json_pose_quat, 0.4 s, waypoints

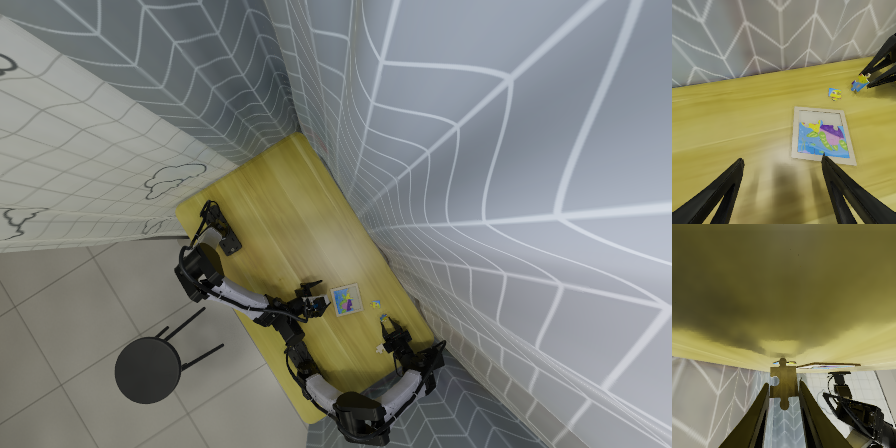R 348 -322 40, 2 66 -75, -100 4 1, 28. L 216 -96 85, 82 -17 -55, -21 -98 -1, 77. Camera 368 55 1078, 2 3 -100, 84 -54 0
{"right": {"position": [0.348, -0.322, 0.040], "rotation": [0.251, -0.646, 0.677, 0.247], "gripper": 0.028}, "left": {"position": [0.216, -0.096, 0.085], "rotation": [0.045, 0.876, -0.098, 0.471], "gripper": 0.077}}

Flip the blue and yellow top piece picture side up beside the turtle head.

{"right": {"position": [0.352, -0.321, 0.042], "rotation": [0.267, -0.639, 0.675, 0.256], "gripper": 0.023}, "left": {"position": [0.216, -0.095, 0.084], "rotation": [0.047, 0.875, -0.093, 0.472]}}
